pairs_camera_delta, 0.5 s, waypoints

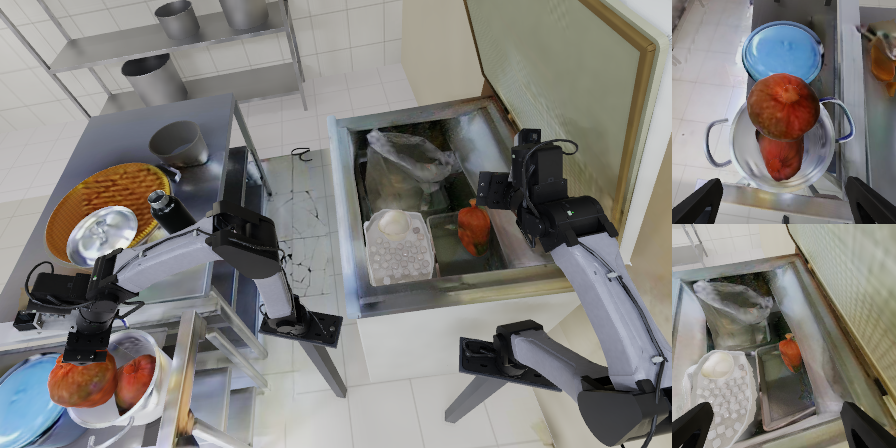R 356 -84 708, 23 -34 91, 97 8 -22, 92. L -519 239 716, -58 59 56, -21 -77 60, 91. Camera 1222, -13 -58 -80

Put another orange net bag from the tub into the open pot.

R: position x=+0 y=+0 z=+0 | L: position x=+2 y=+0 z=+1 rotation rx=+0.1 ry=+0.4 rz=-0.3 grip=+1
